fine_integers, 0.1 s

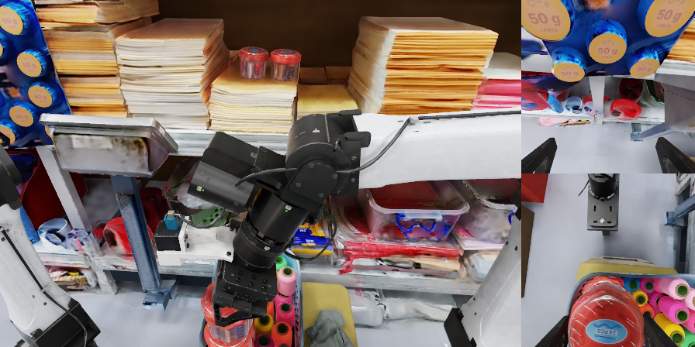R 18 61 -58, -2 43 -90, 100 4 -1, 67. L 278 577 40, 83 -4 -56, -1 -100 6, 95. Camera -246 -4 305, 84 5 -53, 5 -100 -2
1813,6096,-5791,-19270,-20082,-4295,6713,27782,57669,3991,27236,297,14497,9454

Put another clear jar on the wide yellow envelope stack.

1743,7101,-5131,-18822,-19796,-4776,8966,27781,57662,4004,27231,292,14502,9460
